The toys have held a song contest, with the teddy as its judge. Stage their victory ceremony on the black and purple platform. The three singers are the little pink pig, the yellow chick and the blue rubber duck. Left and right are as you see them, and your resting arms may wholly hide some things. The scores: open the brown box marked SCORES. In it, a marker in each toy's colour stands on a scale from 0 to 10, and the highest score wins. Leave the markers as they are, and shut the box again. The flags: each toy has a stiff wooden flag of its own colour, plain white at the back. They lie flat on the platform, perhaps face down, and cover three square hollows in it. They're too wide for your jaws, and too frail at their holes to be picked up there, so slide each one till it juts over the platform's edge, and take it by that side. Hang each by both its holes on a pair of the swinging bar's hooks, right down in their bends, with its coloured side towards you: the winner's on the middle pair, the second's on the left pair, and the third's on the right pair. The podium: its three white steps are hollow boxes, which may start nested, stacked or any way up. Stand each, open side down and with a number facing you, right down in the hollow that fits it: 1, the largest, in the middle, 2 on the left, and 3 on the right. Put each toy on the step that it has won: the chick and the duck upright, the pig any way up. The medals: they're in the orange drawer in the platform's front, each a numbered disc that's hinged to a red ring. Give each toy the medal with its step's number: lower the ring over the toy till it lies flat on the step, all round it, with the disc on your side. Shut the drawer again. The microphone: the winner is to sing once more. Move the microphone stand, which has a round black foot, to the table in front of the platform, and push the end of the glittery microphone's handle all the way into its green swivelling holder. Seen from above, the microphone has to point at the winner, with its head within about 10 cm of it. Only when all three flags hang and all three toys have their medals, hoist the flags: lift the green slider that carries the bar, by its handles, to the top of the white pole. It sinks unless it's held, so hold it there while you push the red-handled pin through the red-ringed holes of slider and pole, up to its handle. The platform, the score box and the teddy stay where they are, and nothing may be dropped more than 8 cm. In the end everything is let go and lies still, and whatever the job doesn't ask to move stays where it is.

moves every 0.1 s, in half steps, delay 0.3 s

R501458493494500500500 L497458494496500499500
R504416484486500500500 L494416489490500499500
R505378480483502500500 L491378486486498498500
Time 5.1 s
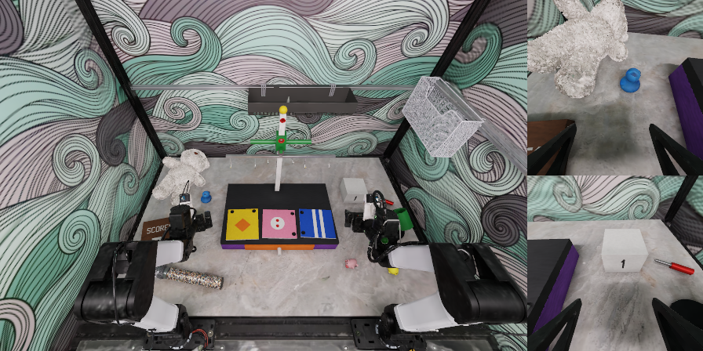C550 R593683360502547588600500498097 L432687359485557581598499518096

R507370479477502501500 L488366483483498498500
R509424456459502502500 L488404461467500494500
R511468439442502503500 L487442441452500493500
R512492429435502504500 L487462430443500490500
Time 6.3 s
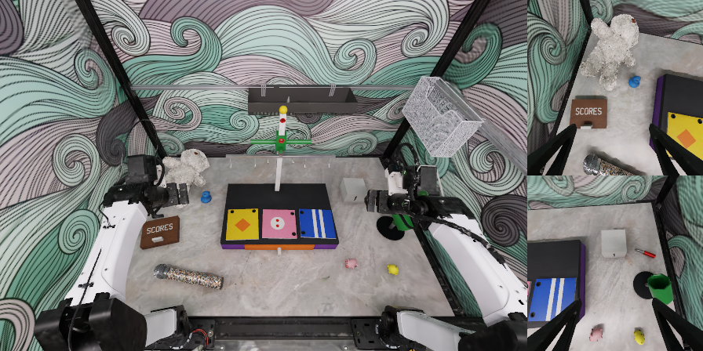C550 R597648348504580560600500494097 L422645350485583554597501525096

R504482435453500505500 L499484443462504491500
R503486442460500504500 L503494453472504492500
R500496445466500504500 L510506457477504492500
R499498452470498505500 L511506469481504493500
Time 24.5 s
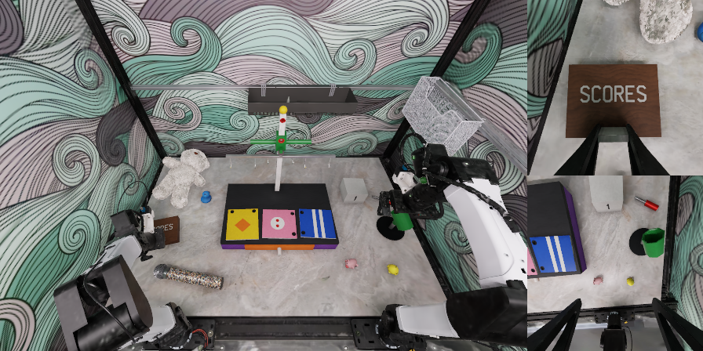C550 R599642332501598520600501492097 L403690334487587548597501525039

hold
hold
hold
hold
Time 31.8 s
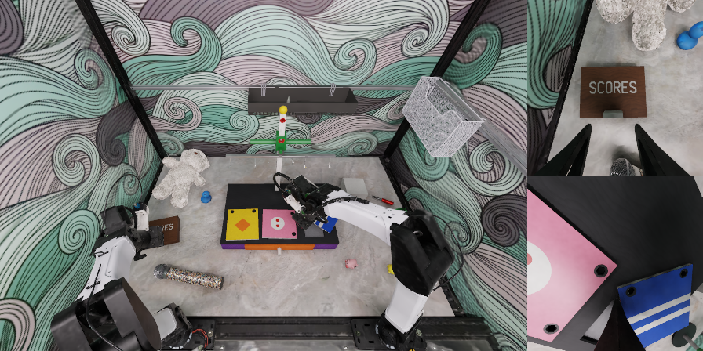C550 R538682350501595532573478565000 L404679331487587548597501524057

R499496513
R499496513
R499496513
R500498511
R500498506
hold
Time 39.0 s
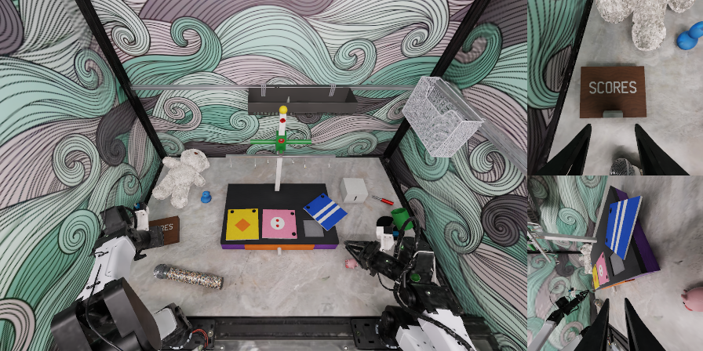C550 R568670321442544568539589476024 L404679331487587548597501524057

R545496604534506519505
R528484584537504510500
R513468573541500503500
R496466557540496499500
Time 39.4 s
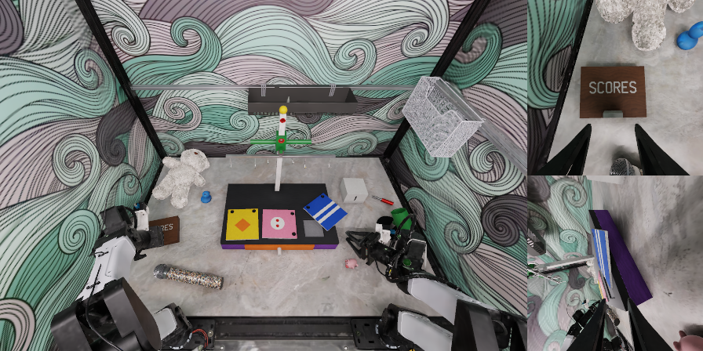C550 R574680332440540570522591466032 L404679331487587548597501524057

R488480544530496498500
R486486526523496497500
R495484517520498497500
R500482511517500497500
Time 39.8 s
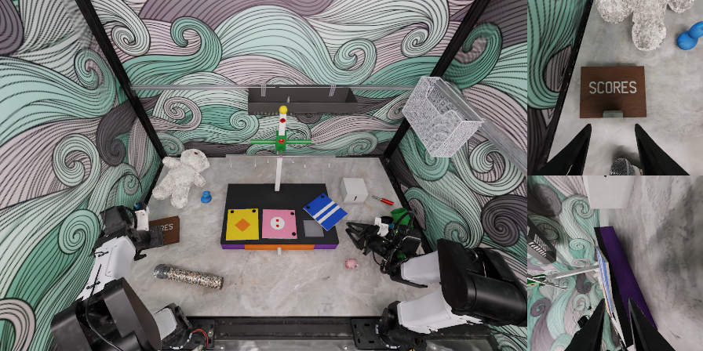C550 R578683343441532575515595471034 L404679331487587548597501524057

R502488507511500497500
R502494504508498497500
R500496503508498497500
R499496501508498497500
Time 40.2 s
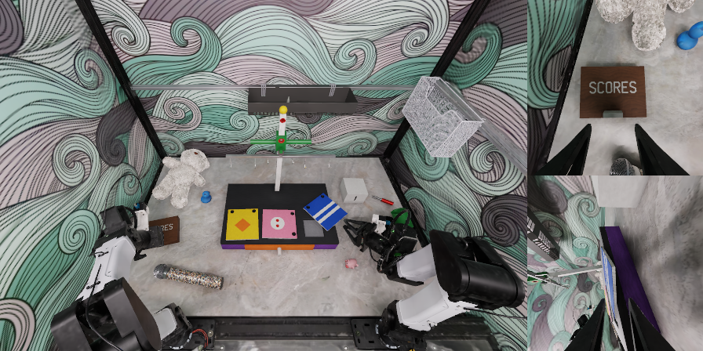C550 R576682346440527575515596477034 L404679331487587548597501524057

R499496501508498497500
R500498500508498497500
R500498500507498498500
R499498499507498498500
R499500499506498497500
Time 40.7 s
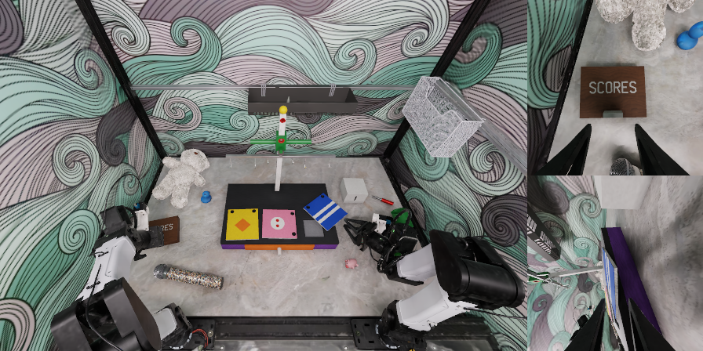C550 R576681346441527576515596478034 L404679331487587548597501524057

R492502509506498497500
R482504519506498497500
R478506526506498497500
R482504527507500498500
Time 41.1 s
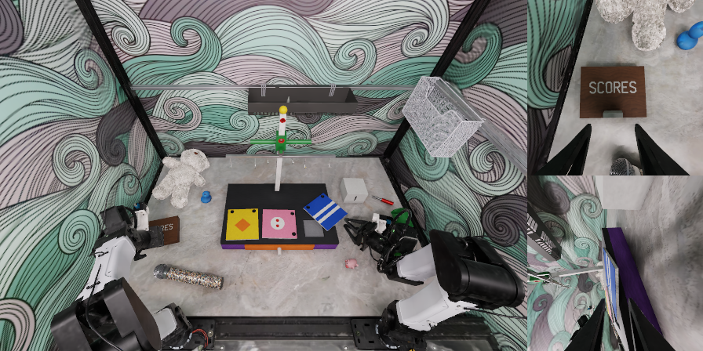C550 R576681346441526576515596478034 L404679331487587548597501524057

R488500524508502497500
R495498517508502497500
R495496514508502497500
R496498516508500497500
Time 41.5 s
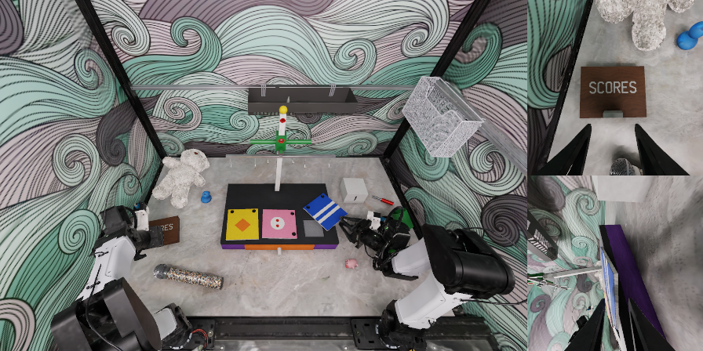C550 R572683349440527575515596477034 L404679331487587548597501524057

R490500516507500498500
R489502517507500498500
R490500513507500498500
R496498510507500498482
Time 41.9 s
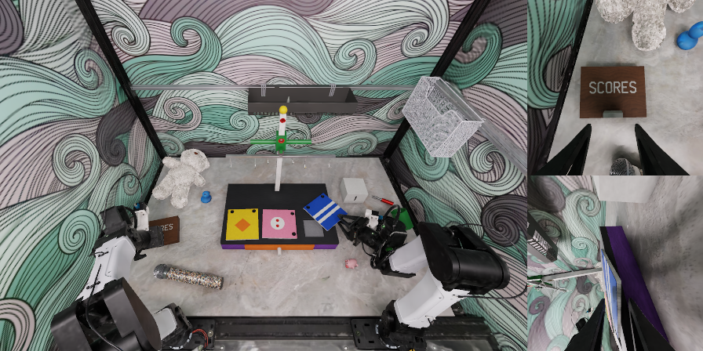C550 R571683352440527576515596477034 L404679331487587548597501524057

R502496507510500498482
R502498504508500497489
R500498503508498497500
R500498503508498497500
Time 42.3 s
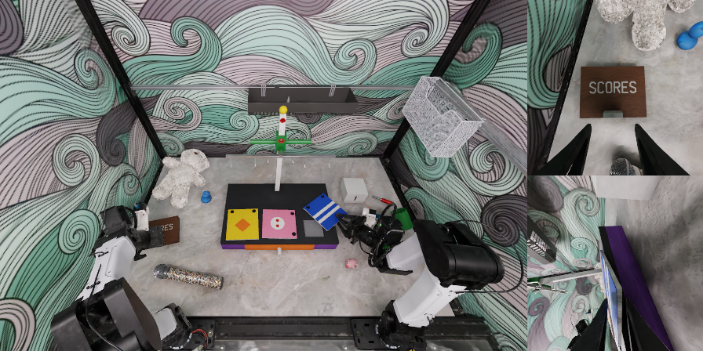C550 R570683353441528576515596477022 L404679331487587548597501524057

R500498503508498497500
R500498500507498498500
R500498500507498498500
R500498500507498498500
R500498500507498498500
R499486501507498498500
R499474501507498498500
R497462503507498498491
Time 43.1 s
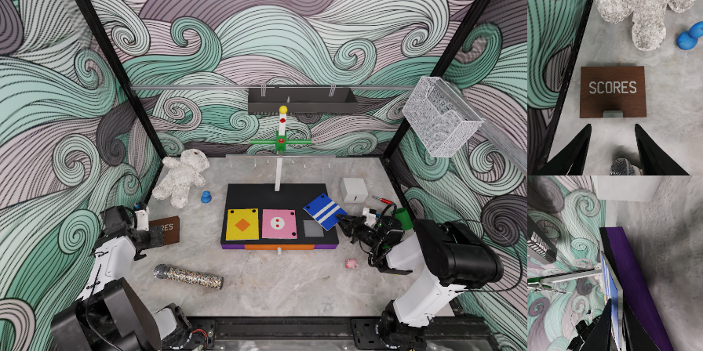C550 R570683353441527576515596477017 L404679331487587548597501524057

R496454504506498497491
R496450504504498498490
R494458500499498499495
R496464496
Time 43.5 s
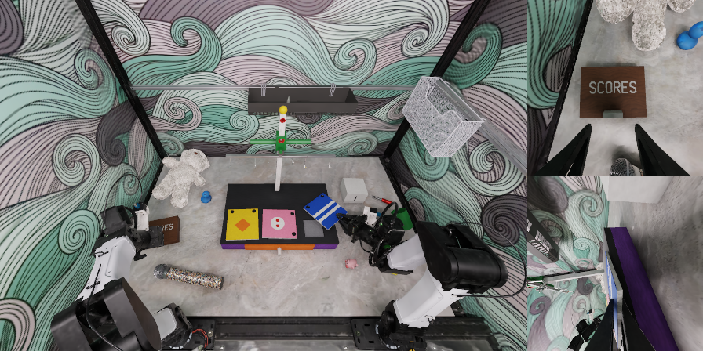C550 R570680354441525577515597480009 L404679331487587548597501524057

R496460496
R497468497
R499480499
R499494499
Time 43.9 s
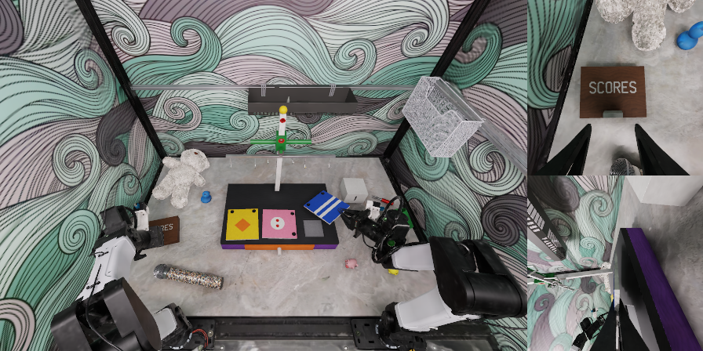C550 R570672354440524577516597482005 L404679331487587548597501524057

hold
R497494500
R499488501
R499486504
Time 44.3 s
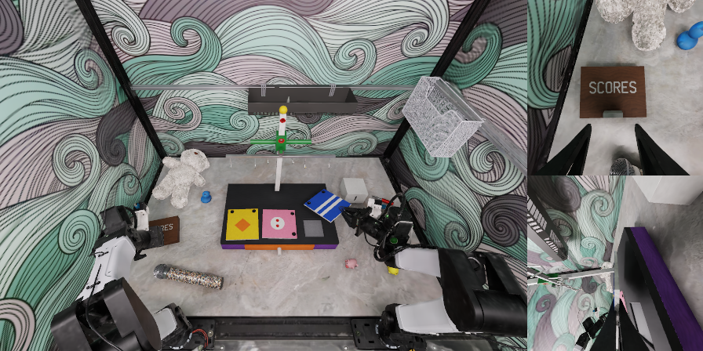C550 R570669354440526576515597480005 L404679331487587548597501524057

R499486504
R499484504
R499484504
R499484504
R499484504
R499484504506500497497
R499486504
R499488501
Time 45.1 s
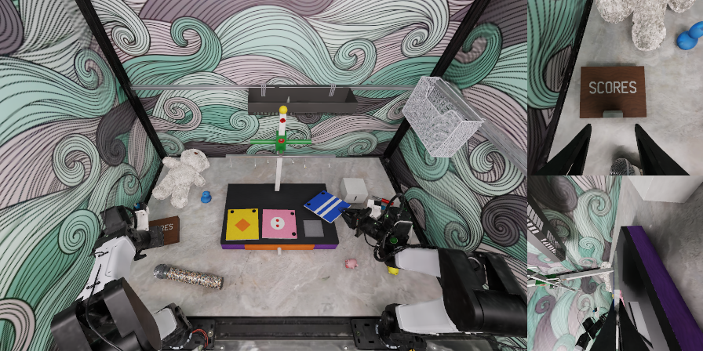C550 R570670354440527576515596478005 L404679331487587548597501524057

R499490501
R499490501
R499490501
R499490501
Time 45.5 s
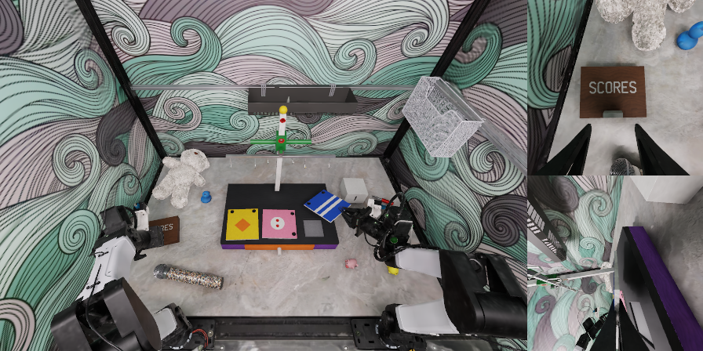C550 R570669354441527576515596478005 L404679331487587548597501524057

R500492503
R500494503
hold
hold
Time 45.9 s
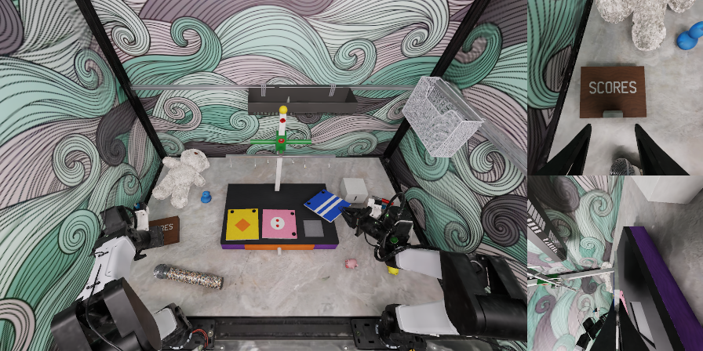C550 R570669354441526576516597479005 L404679331487587548597501524057

hold
R502464466510516504497
R503430431519532507497
R500408404523546511497
R506410406522554515497
R507440438509556517497
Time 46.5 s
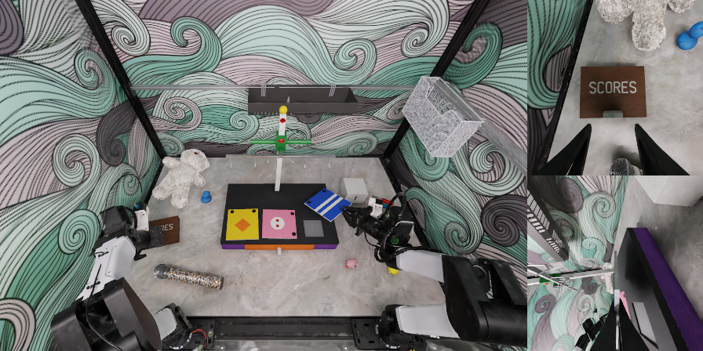C550 R569665352443523579516597483005 L404679331487587548597501524057

R508476460493560519497
R500500492485560516497
R497494509489562514497
R498460520502564513497
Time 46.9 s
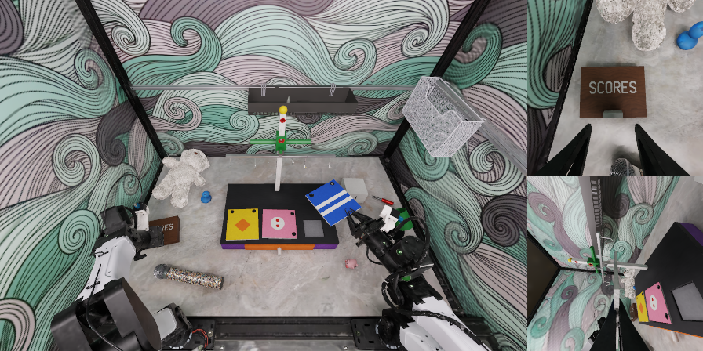C550 R563641335454498589508599507005 L404679331487587548597501524057

R495436526512566514497
R494422524519562518497
R495416523523558519497
R509434528520546516497
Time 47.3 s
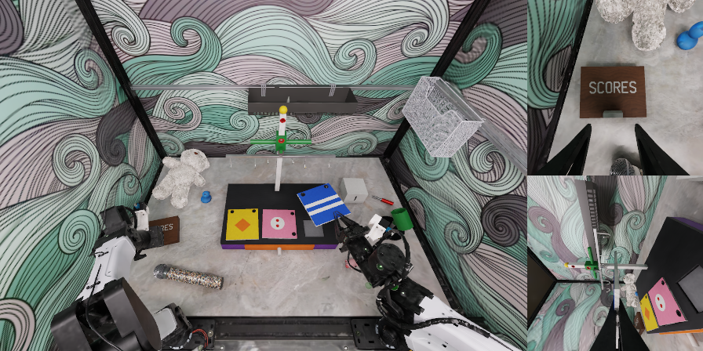C550 R553641333470503595506600499005 L404679331487587548597501524057

R518452531516536515497
R523472533512524511497
R518488536507514507497
R515496531504508504497
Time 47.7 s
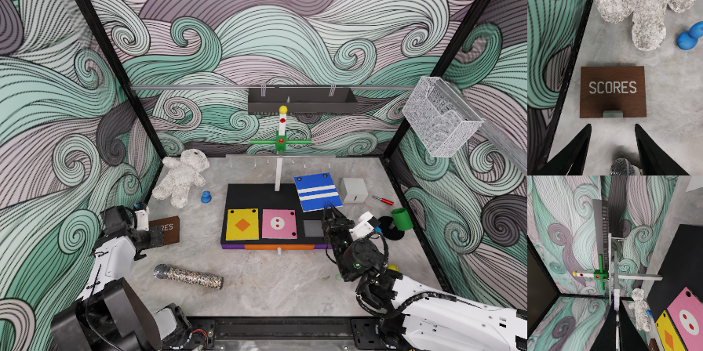C550 R547633336489496599504600504005 L404679331487587548597501524057

R508498524503504503497
R500496514
R499498510
R499500507
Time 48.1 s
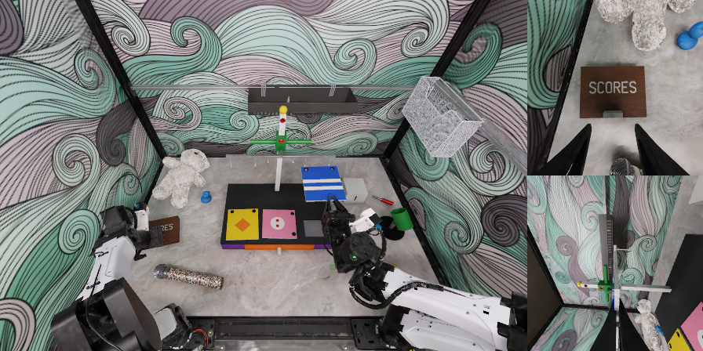C550 R550630341500492600501600508005 L404679331487587548597501524057

R500502508
R500502508
R500502508
R500502508
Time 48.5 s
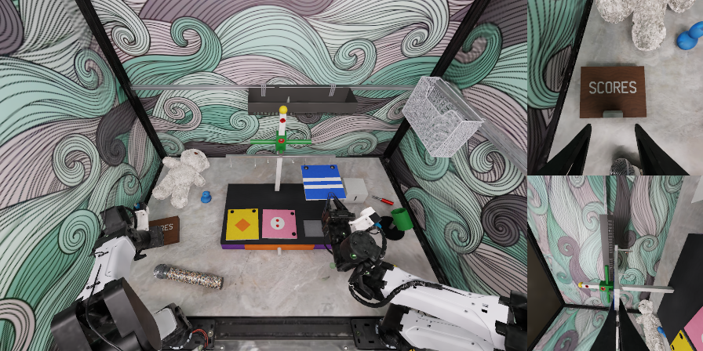C550 R550630342500491600500600509005 L404679331487587548597501524057

R500502508
R500502506
hold
hold
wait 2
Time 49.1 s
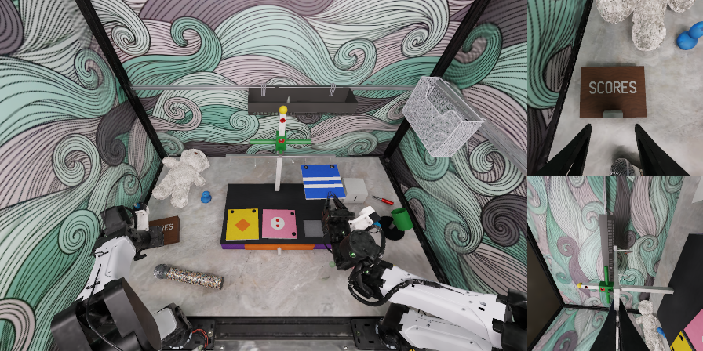C550 R550630343500491600500600509005 L404679331487587548597501524057

hold
R503504508
R505504515500502500497
R506506520
R503502520500502503497
R502498513
R499500510
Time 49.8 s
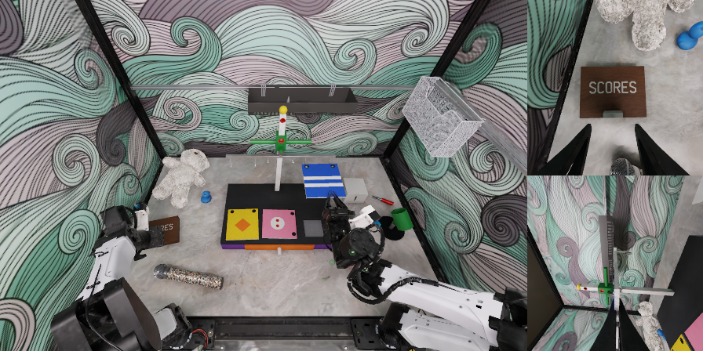C550 R551631344501491600501600509005 L404679331487587548597501524057

R500504508
R500508508
R500510508
R500510506
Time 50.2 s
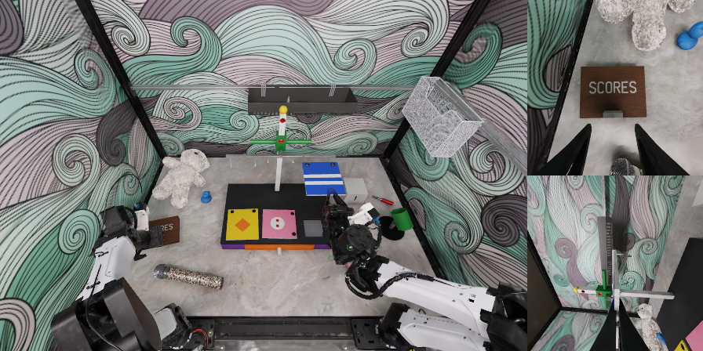C550 R552631347501491600501600508005 L404679331487587548597501524057

R500512506
R500510503
R500510500
R500508497
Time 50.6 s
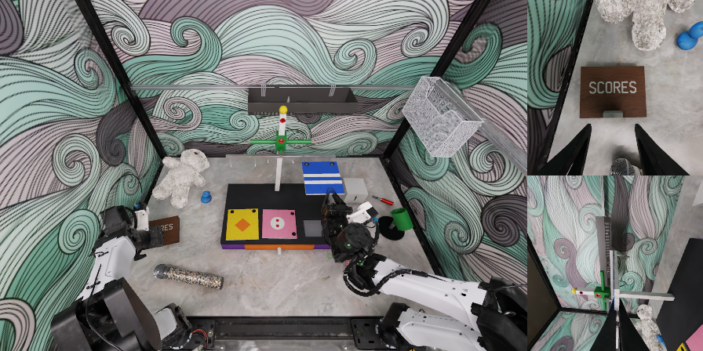C550 R552632348502491600501600509005 L404679331487587548597501524057

R503508497
R503508497
R503510497
R503510497
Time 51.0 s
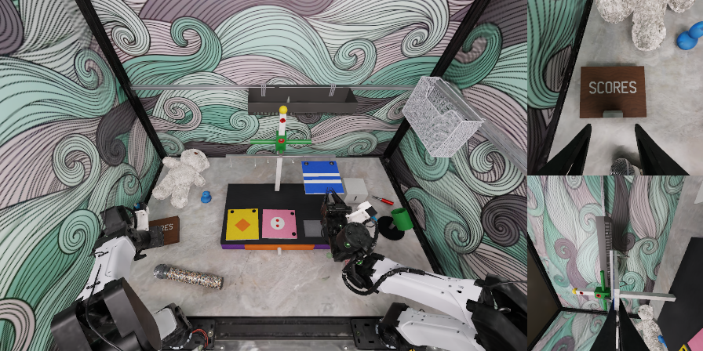C550 R551633349501491600500600509005 L404679331487587548597501524057

R503510497
R503510497
R503510497
R503510497
R503510497
R501508499
R501506499
hold
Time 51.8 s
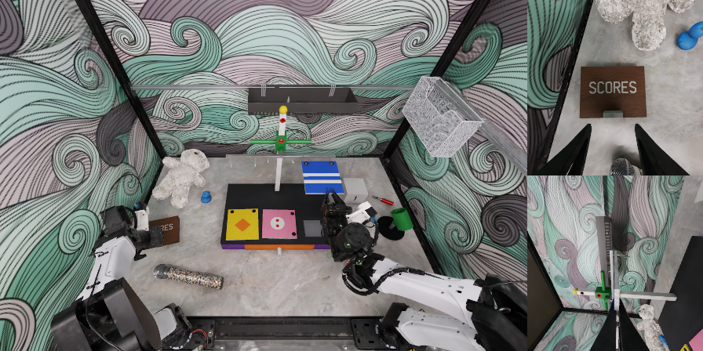C550 R551633349501491600499600509005 L404679331487587548597501524057

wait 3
R500506500
R500510500
R499514501
R499516501
R499514501
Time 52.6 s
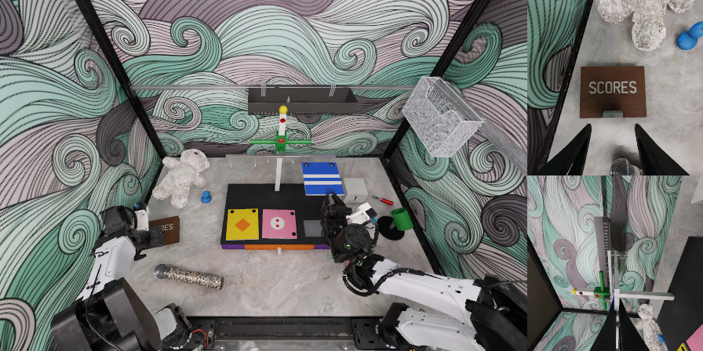C550 R552634348501491600499600509005 L404679331487587548597501524057

R499512501500502503497
R496514502502502507497
R494516503500500508497
R494518500500502511497
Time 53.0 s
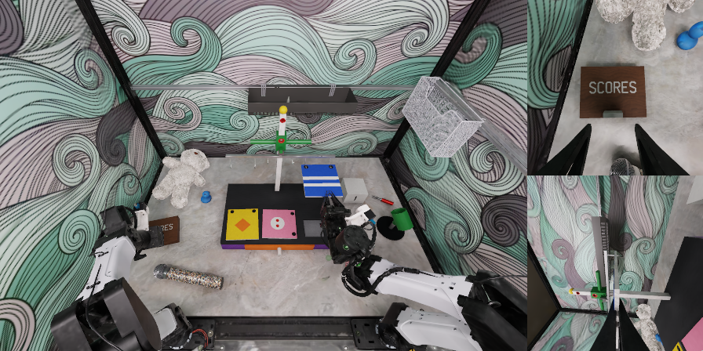C550 R552636348501492600500600508005 L404679331487587548597501524057

R494514500502502513497
R496508499502502510497
R496510499502502510497
R494510497502502510497
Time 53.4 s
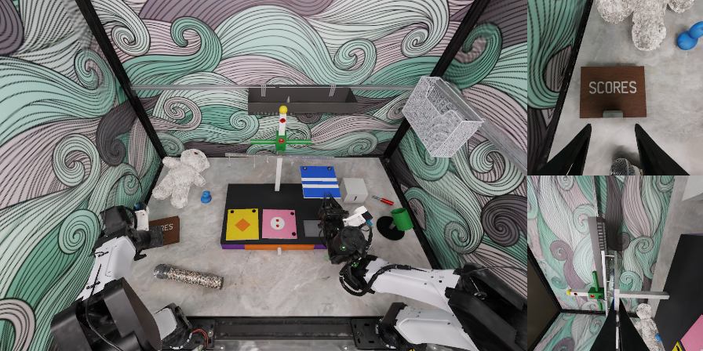C550 R551639349502492600496600508005 L404679331487587548597501524057

R494510497500500508497
R493514496500500508497
R494512497500502508497
R493514496499502507497
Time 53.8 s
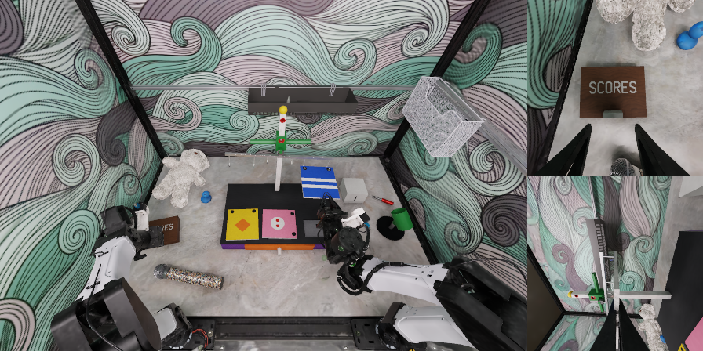C550 R551641350502491600492599509005 L404679331487587548597501524057

R496510496
R498504496
R498502496
R497504497
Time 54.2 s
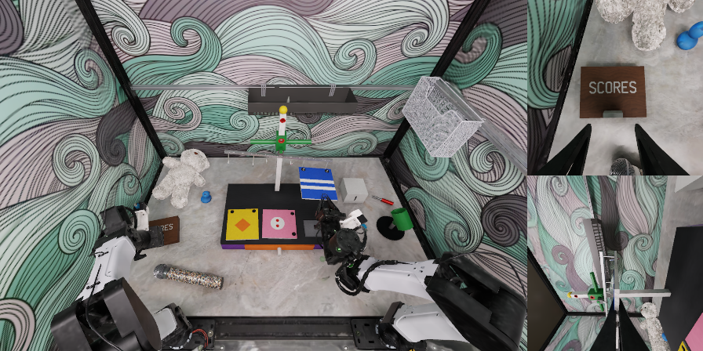C550 R550643350502491600488599509005 L404679331487587548597501524057

R497504497
R497504497
R497504497
R497504497
R497504497
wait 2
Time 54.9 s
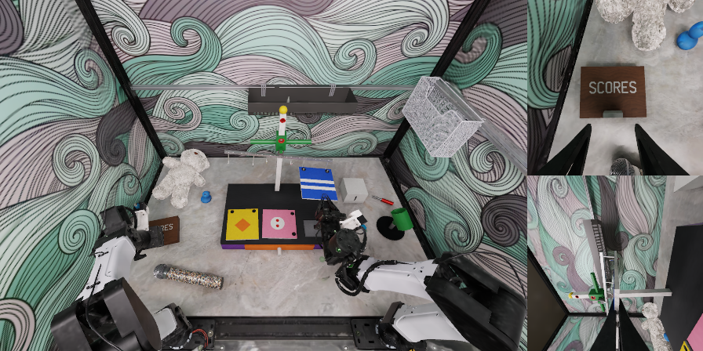C550 R550643350503491600487599509005 L404679331487587548597501524057

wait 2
R499504507
R497506511
R498510520
R498512526
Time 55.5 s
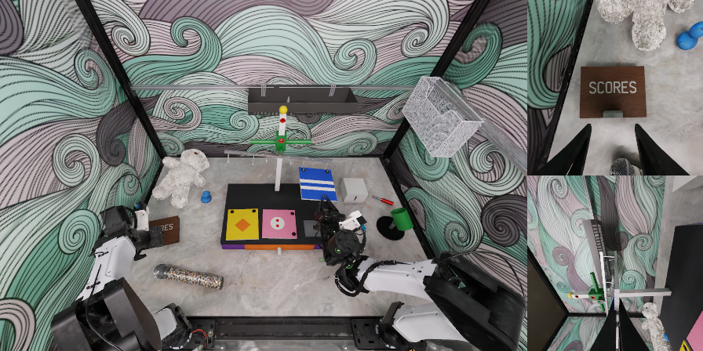C550 R549643349503491600487599509005 L404679331487587548597501524057

R498510523498498496514
R499508516498498496511
R499506510497498497508
R499500507
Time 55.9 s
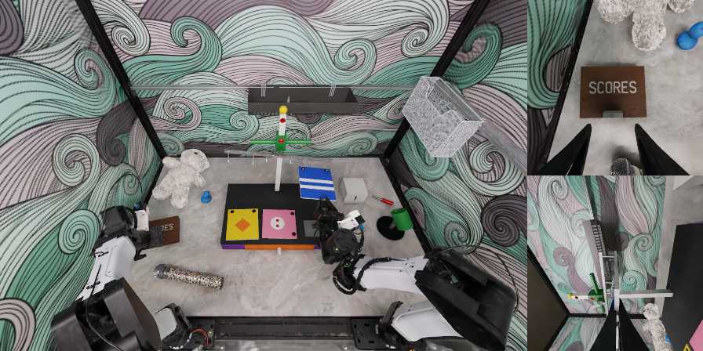C550 R549644351504490599486598510006 L404679331487587548597501524057

R499500507
R499500507
R499514513499498507514
R498530520498496517514
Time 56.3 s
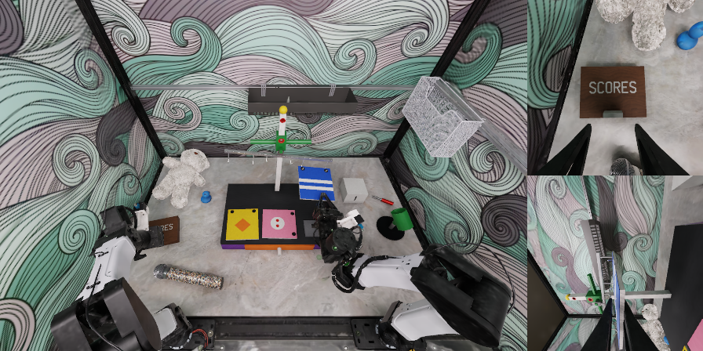C550 R549645352504491600486599509016 L404679331487587548597501524057

R498542526492496520515
R498538528488496524508
R498530531489498520511
R495534537490498516507
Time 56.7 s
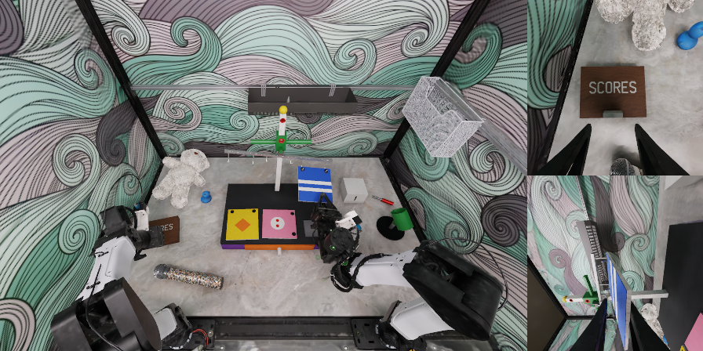C550 R549648352504492600485598508029 L404679331487587548597501524057

R494540541492498509510
R494540541493496504507
R494528544499496504509
R494518547502496504506
